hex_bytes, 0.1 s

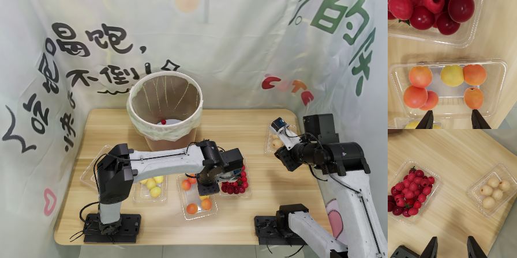R 292 654 337, -17 86 48, 83 -14 55, 34. L 49 791 265, -1 100 0, 19 0 -98, 43. Camera 898, 1 84 54, 100 -1 0

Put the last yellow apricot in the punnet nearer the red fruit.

800800800800800800A2F7F880086E8008008008E8
